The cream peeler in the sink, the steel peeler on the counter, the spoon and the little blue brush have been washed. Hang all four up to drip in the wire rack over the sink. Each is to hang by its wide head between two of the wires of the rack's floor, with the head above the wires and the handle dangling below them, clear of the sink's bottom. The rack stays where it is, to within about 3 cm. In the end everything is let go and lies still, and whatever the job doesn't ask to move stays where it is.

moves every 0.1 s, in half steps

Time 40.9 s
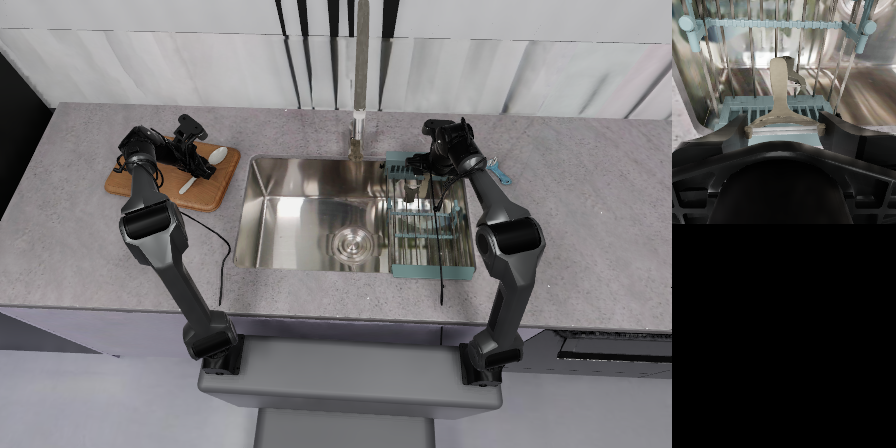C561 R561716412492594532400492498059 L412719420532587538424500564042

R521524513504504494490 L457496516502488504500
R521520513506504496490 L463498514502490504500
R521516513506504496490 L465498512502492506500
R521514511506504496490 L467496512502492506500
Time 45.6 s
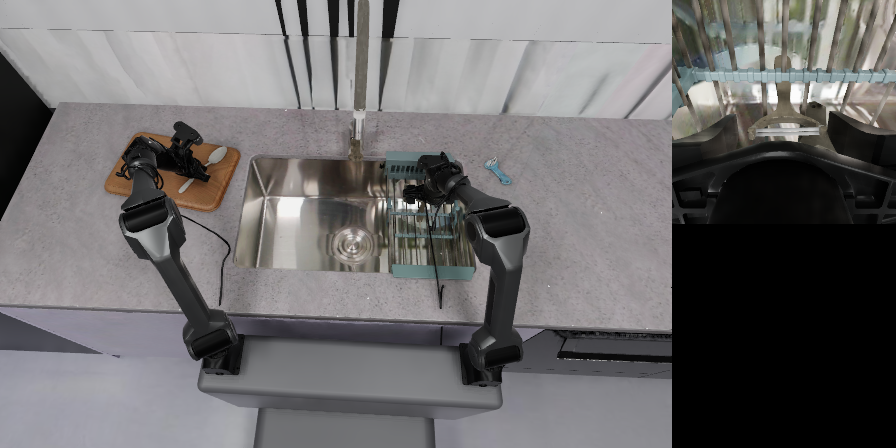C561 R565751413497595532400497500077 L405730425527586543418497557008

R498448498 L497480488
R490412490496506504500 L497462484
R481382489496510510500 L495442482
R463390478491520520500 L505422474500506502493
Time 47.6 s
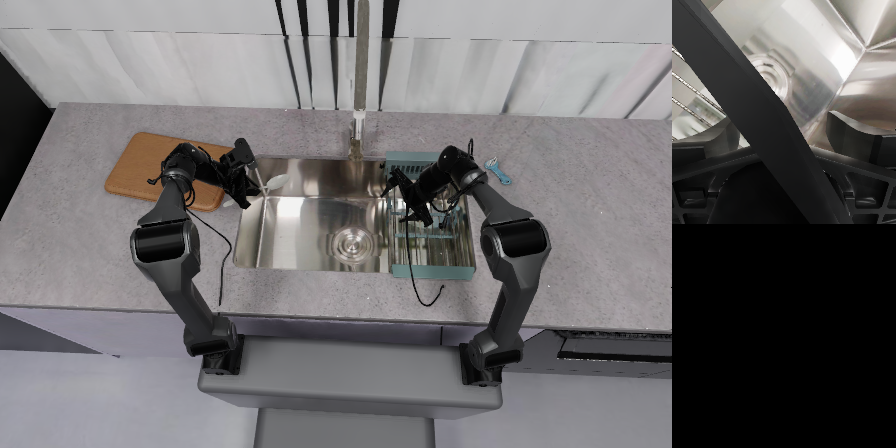C561 R536726391445583508447458573074 L450719399550584521458502591008

R444468459464528544500 L587486468508526490493
R444464459462528544500 L587488468508524490493
R442462461462528544500 L586490466508524490493
R442458461462528544500 L586490466506524490493
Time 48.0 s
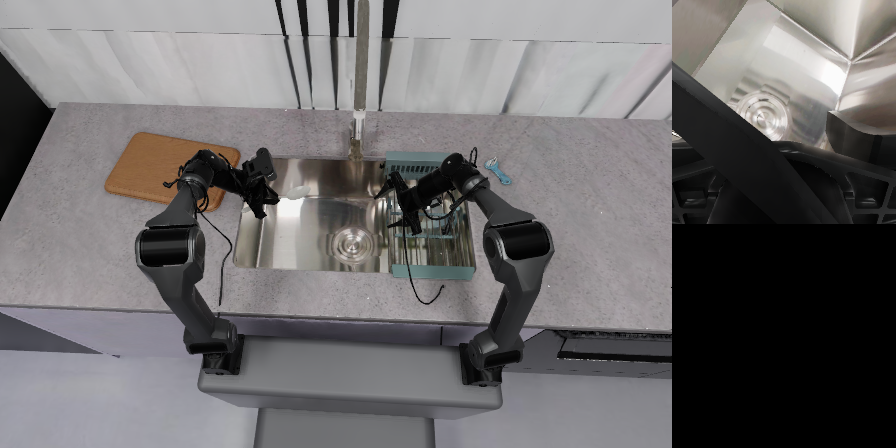C561 R530724386433574506467463587074 L463720393554583515471501596008

R440454461462528546500 L586490466506526490493
R440452465462526546500 L586490466506526490493
R440450467462526546500 L586490464505524488493
R442448469462524544500 L582490466505522488493
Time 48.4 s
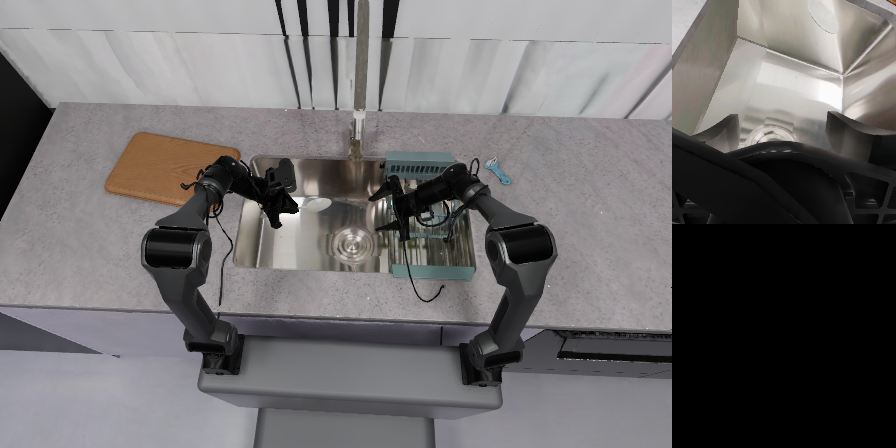C561 R524721382423563508487473595074 L476722386558581509485500599008

R448450468466520542500 L573488468504520490493
R455452472470516538500 L561486475504518490493
R463458478477510531500 L541484484502510492493
R467460482479508529500 L535486486502508492493
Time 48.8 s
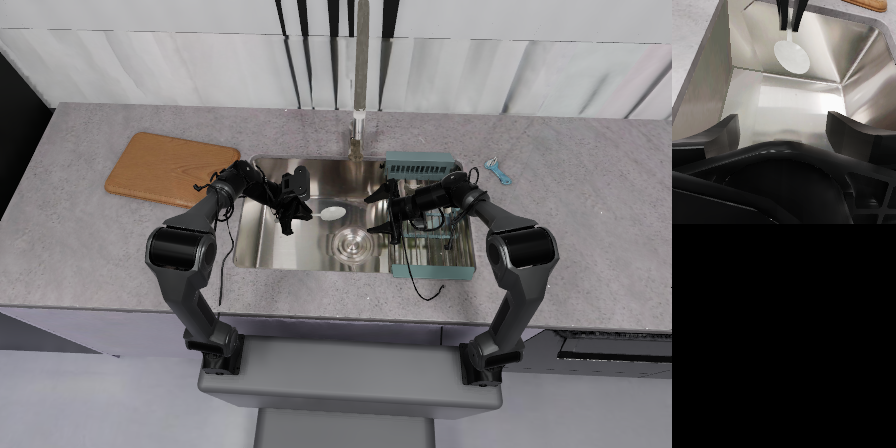C561 R520719380418556510499482598074 L484722383560580505494499600008

R469460481479506529500 L531486488502508492493
R471460481479504529500 L533486486502508492493
R471460481481504527500 L531486488500508490493
R471460479483502527500 L527486489500506492493
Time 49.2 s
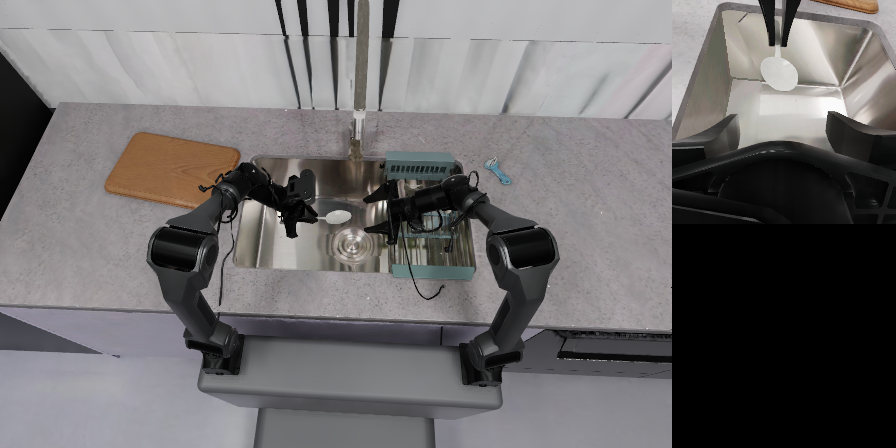C561 R519718380416553511505487599074 L487722381561579503498498600008

R471460479483502527500 L525486489500506492493
R473460479483502527500 L525488489500506492493
R473460481483502527500 L527486489500506492493
R475462483485500525500 L522486493500504492493
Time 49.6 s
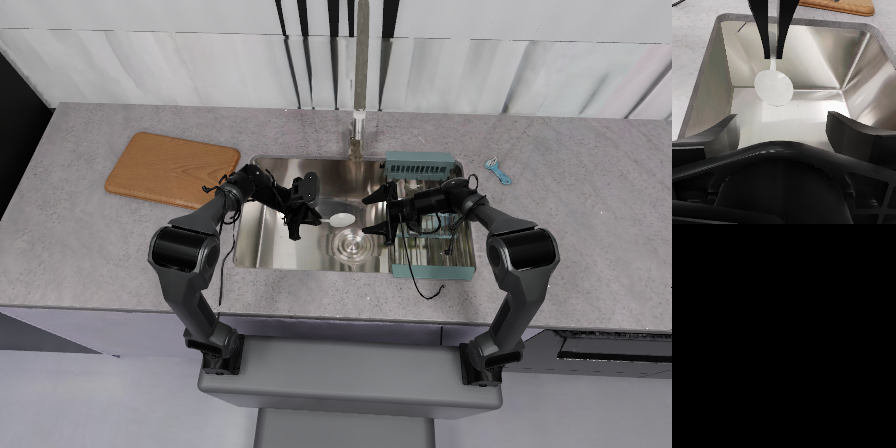C561 R518717379414550512508490599074 L489723379561579501501497600008

R477462485489498523500 L516486497498502492493
R479464485489498521500 L512486499498500492493
R481466485489496521500 L512484499498500494493
R481466483489496521500 L512486499498500494493
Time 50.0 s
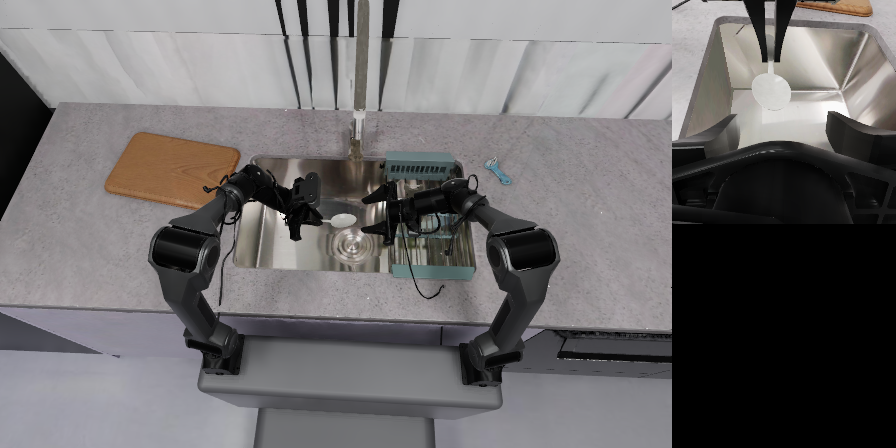C561 R518717379414550513510491599074 L490723379562579501502497600008

R479466483491496520500 L512486499498500494493
R481468483491496518500 L510486500498500494493
R485474483493494514500 L508488500
R491482486494494510500 L506490498
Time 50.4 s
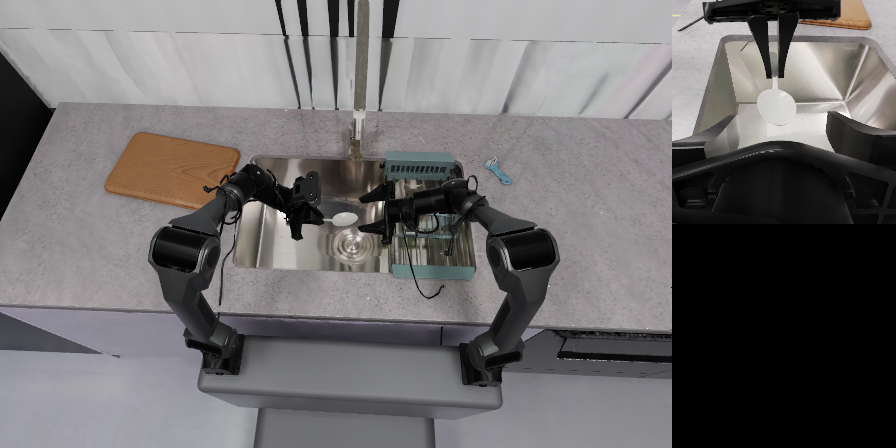C561 R515713378411544511510495599074 L491722379563578501501498600008

R496490490498496504500 L502494498
R498496496
hold
hold
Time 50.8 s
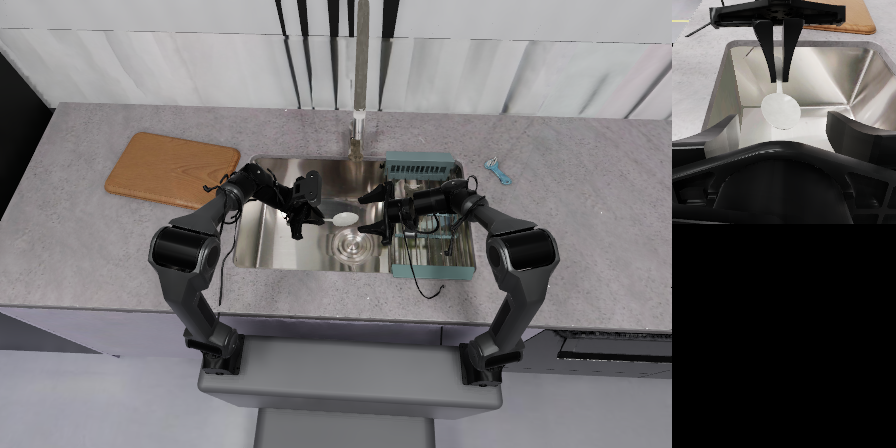C561 R515713377410543509508496600074 L491721379564577501501498600008

hold
R482508501494502502500
R464516502486506503500
R458522502482506503500
R460530506482508501500
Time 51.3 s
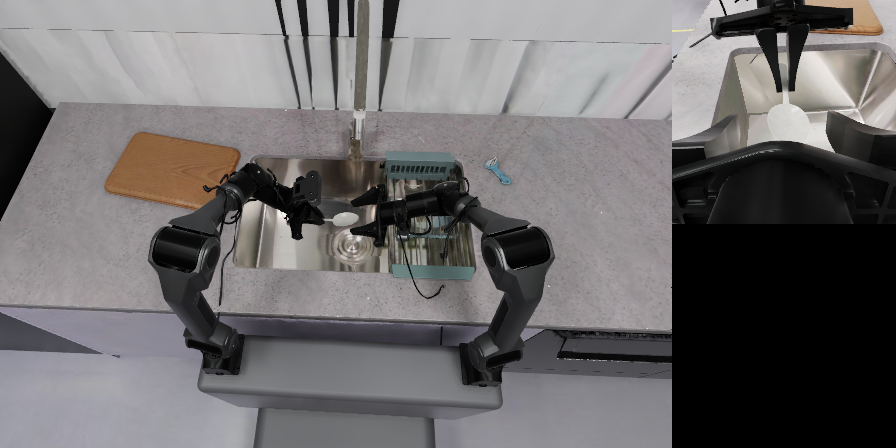C561 R510714375409541507509502600074 L491721379564577500501498600008

R468526510486508499491
R475522511492506498491
R481516511496504498492
R485512511
